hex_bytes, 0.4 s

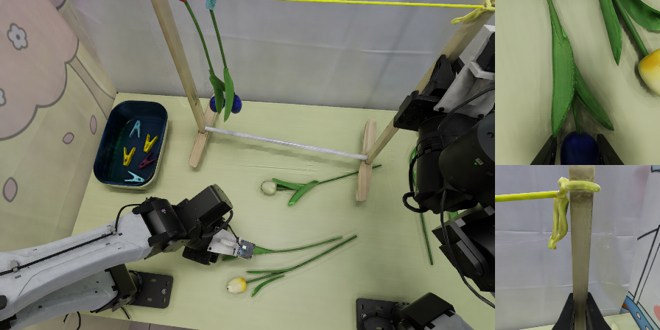R 252 318 263, 26 2 96, 96 -4 -26, 12. L -94 693 72, 31 95 -8, -30 2 -95, 39. Camera 718, -4 93 37, 100 4 0

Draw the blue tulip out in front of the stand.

800800800800800800FFF7F97FE8077E780980568B
